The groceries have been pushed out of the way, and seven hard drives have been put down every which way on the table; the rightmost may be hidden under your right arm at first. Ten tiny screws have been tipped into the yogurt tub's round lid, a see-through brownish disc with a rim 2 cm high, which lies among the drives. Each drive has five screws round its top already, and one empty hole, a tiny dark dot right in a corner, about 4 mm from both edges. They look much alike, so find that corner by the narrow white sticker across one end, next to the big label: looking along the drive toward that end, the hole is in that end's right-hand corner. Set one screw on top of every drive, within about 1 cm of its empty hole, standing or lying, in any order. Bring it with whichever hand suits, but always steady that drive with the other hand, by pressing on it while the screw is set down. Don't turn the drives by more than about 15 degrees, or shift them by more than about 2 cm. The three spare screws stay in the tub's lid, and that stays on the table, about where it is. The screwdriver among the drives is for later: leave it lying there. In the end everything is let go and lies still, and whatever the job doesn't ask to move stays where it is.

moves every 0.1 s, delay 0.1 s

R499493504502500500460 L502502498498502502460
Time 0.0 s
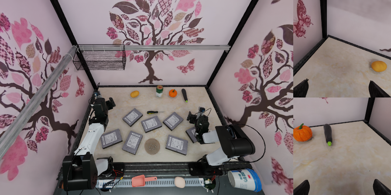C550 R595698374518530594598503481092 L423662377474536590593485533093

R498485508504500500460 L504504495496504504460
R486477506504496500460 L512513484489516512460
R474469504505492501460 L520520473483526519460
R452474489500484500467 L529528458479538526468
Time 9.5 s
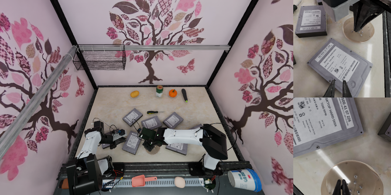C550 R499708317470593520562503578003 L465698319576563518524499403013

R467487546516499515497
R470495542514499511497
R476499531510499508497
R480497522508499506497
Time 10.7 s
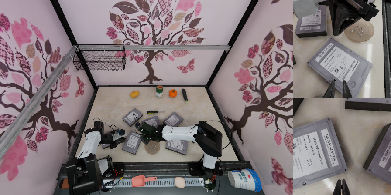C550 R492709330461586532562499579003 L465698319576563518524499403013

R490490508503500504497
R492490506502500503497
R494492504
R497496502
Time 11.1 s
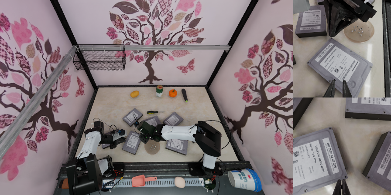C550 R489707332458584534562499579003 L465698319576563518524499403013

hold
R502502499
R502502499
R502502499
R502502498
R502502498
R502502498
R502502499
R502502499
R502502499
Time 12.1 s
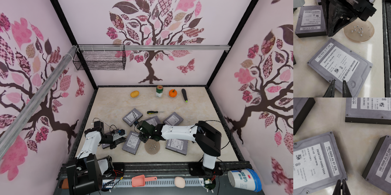C550 R489706332457584534562499579003 L465698319576563518524499403013

R501502499
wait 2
L501504500
R500502499 L501509500
R500502500 L502513499
R500503500 L502515500
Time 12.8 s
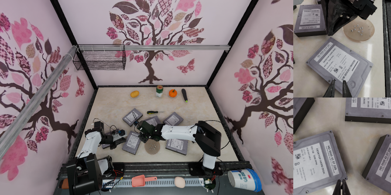C550 R489706332458584534562499579003 L465699318576563517524498403013

R500503501501500499497 L502514501
R500502501 L502514502
R500502502 L503514502
R499501503 L503514503
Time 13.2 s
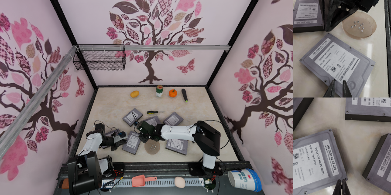C550 R489707332458584534562499579003 L465704318576563518524498403013

R499501503 L502514503
R499501504502500499497 L501514504
R499502504 L501512504
R499504504502500498497 L501509504
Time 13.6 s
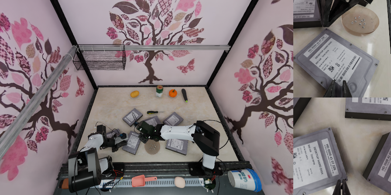C550 R489709332459585534562498579003 L466709317576563517525497403013

R499505503 L501507504
R499505503501500499497 L501507503
R498503503 L501510502
R498503503501500499497 L501515501
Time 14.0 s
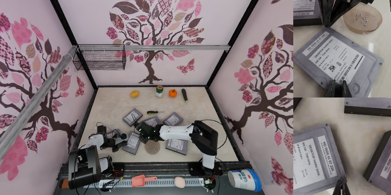C550 R490711332462586533562497579003 L466711318576563518525498403013

R498501503 L501514500
R498500503 L500513500
R500500500500500500497 L500500500500500500500
hold
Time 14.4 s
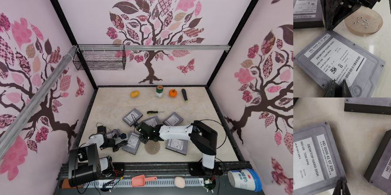C550 R490712332462587533561497579003 L466711319578560520525499403013

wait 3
R498498502501500501497 L499500498499501503500
R496497504502500502497 L499499497499502505500
R496495504502500502497 L499499498499502505500
R495494505503500502497 L499498498498501504500
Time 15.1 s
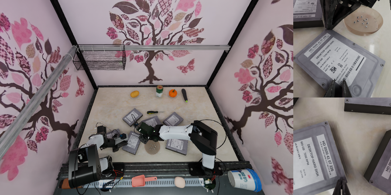C550 R490712332462587533561497579003 L466711318577561520525500403013

R495496504502500502497 L500500499498501502500
R496498504 L500501500
R496498504 L500503500
R496499504 L500504500
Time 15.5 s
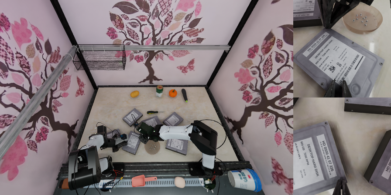C550 R490712332462587533561497579003 L466711318576563519524500403013

R496498504 L500507500
R496498504 L500509500
R496499504 L500508500
R496499504 L500507501
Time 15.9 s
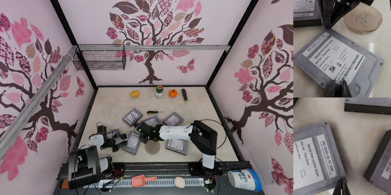C550 R490712332462586533561497579003 L466711318576562519524499403013

R497499504 L499507500
R498499503 L499507500
L500507499
L499507500
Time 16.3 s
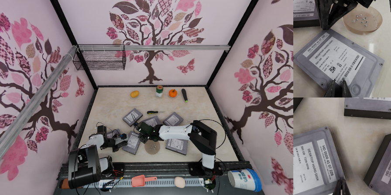C550 R489712333460585534562497579003 L466711318576562519524499403013

L499507500
L499507499
R501500499500500499514 L499507500
R501500499500500499509 L499507500
R501500499500500499506 L499507500
L499507500
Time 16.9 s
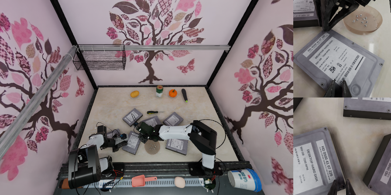C550 R489712333461585535562496579013 L466711318576562519524499403013

L499507500
L499507500
L499507500
L499507500
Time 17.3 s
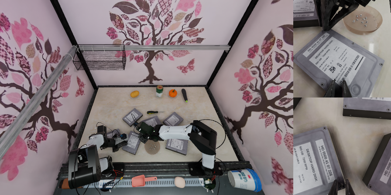C550 R489712333461585535562496579012 L466711318576562519524499403013

L499507500
L499507500
L499507500
R497491501501500503500 L498498505501500503500
R494483503502500505500 L497489511503500503500
R490466508505500511500 L497474514503500504500
R487450514507500516500 L497459517504500504500
R490440530510501521500 L503456510499500506500
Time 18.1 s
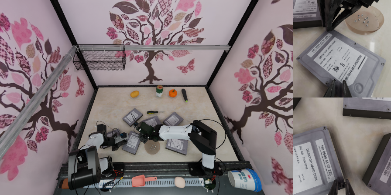C550 R489711334460585535562496579012 L465707321574564520524502403013

R494436545512503524500 L509464498492500508500
R506454562513504522500 L517480491486500512500
R514474570512504518500 L519491492484498516500
R520491570511503513500 L523495498487495519500
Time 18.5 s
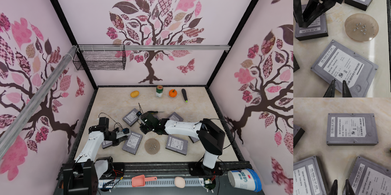C550 R490697350450572547567499574012 L469697321569571514518502402013

R520497569511503511500 L525495504491491520500
R514503555509501508500 L530493507496487518500
R509504543507499506500 L533492510499484515500
R500499525505497506500 L539494510502481513500
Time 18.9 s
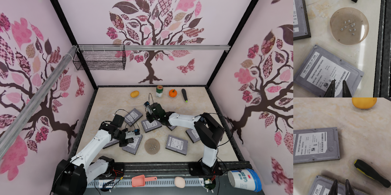C550 R500699372451566557574498567012 L479697316553585502515493401013

R494493515505496506500 L544496509503479511500
R488489508505496506500 L551502506504479509500
R488488505504496506500 L555507504505479508500
R488488504504497506500 L552512505505482507500
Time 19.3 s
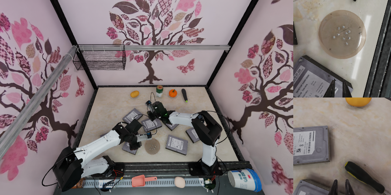C550 R503702376451566557574497567012 L492701311536593502523493403013

R489488504503497506500 L549513506506484505500
R489488504503497506500 L536509510505487502500
R489489504503497506500 L527507511505490500500
R489489503503497505500 L519502511504493499500
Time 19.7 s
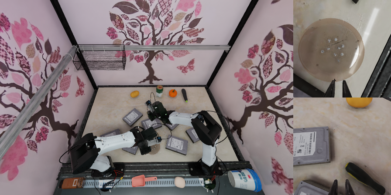C550 R502702376450565557574497568012 L502709308523597505533497406013

R491490503503498505500 L515500510504495498500
R494492502503499503500 L515496509504497497500
R497495501 L514493509504498495500
L514492508504499495500
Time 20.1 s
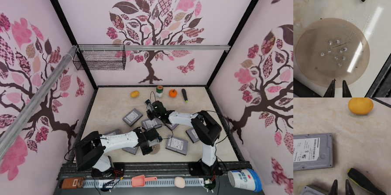C550 R500699377447562558573498569012 L502711309520598505536498407013

L514492508504499495500
L514492508503499495500
R501501499 L514492508503499495500
L512493507503499496500
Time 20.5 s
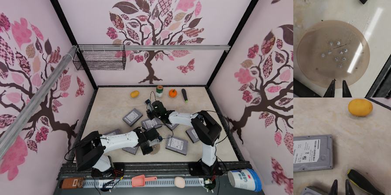C550 R500699377446561558572498569012 L503711309521598506537498407013

R501501500 L508496505502499497500
L504499502
R501501500
R501501499
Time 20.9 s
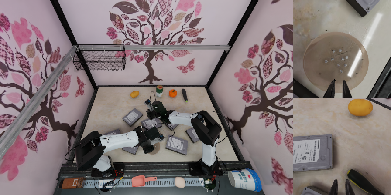C550 R500699377446561558572498569012 L506709311524597509538499407013

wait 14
L500505499499501501500
L500510499
L502514498498501502500
L502516498498501502500
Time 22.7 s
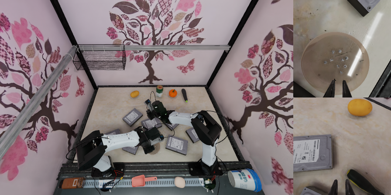C550 R500699378446561558573498569012 L506711311523597508538499407013

L500517498498501502500
L499517498498501502500
L497515498
L495514497
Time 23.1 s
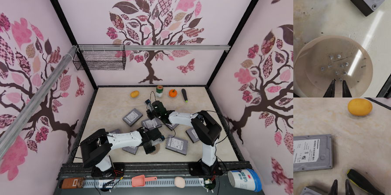C550 R500699378447561558573498569012 L507714311521597507537499407013

L494512496
L492512495498501503500
L492512495498501503500
L491512495498500503500
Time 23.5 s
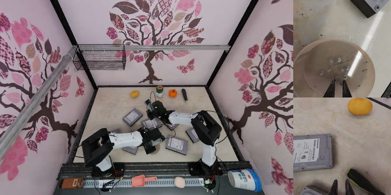C550 R500699377447561558573498569012 L508716312522597507537499407013

L492510495498500503500
L491510495498501503500
L491509495498501503500
L492509495498501502500
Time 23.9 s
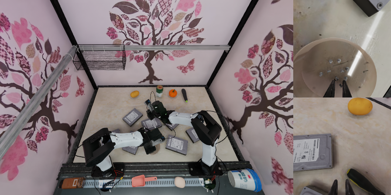C550 R500699377447561558573498569012 L508717312521597507537499407013

L492508495498500502500
L492508495498500502500
L492507495498500502500
L493506495498500502500
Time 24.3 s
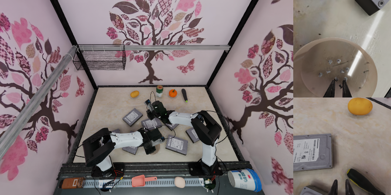C550 R500699377447561558573498569012 L508717312521597507537499407013

L493506495498500503500
L493504496498500502488
L493501496498500502488
L493501497
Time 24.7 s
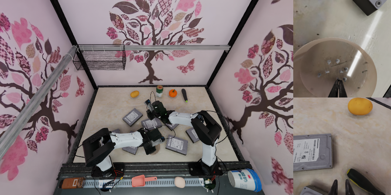C550 R500699377447561558573498569012 L508717311522597506537498407002

L493502497
L493502497
L493502497
L493502497
L493502497
L493502497
L494502498
L494501498
L495501498
L495501498
L496501499
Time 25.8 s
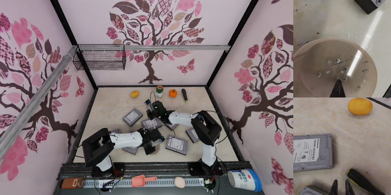C550 R500699377447561558573498569012 L508717311522597506537498407000

L496501499
L497501499
L498501499500501501514
L498501499500501501512
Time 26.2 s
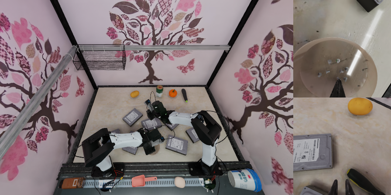C550 R500699377447561558573498569012 L507717311521598506537498407001

L499501500500500501509
L505498503
L505498503
L505498503
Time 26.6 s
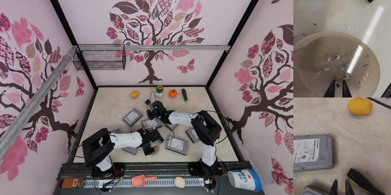C550 R500699377447561558573498569012 L505718310519598505537497407013

L506494503502500497500
L507491503502500497500
L507484504502500496500
L509477504503500494500
L510473505503500493500
L514471507504500492500
L515476508504500492500
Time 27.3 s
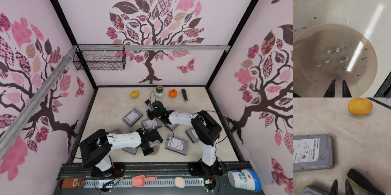C550 R500699377447561558573498569012 L504715309518598504537497407013

L514482507503500493500
L513486506503500494500
L513486506503501494500
L514486506504501494500
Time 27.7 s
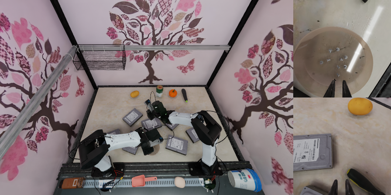C550 R500699377447561558573498569012 L504714309518598505537497407013

L514486507504500493500
L513487507503500494500
L510491505502500495500
L507496503501500497500
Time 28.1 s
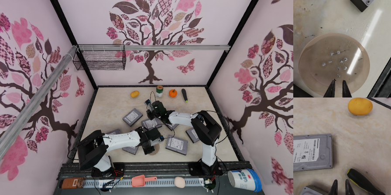C550 R500699377447561558573498569012 L506711310522597506537498407013

L503499501
hold
hold
hold
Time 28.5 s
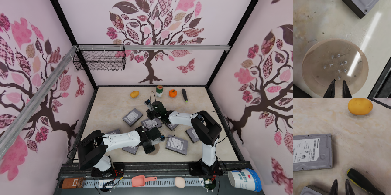C550 R500699377447561558573498569012 L507710311524597507537498407013

L498505499
L496509499500500502500
L493513498
L489518496499500505500
L487522495499500506500
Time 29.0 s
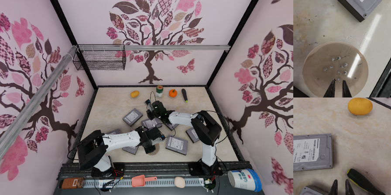C550 R500699377447561558573498569012 L508710311525596508536498407013

L488523495498500506500
L489522497498500506500
L490521496498500506500
L491519497498500505500
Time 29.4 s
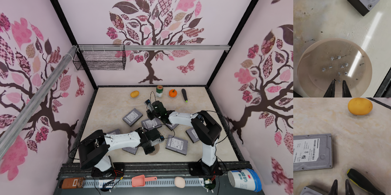C550 R500699377447561558573498569012 L507713311524597508536498407013

L491518496498500505500
L490517496498500505500
L489517495498500505500
L489515496498500505500
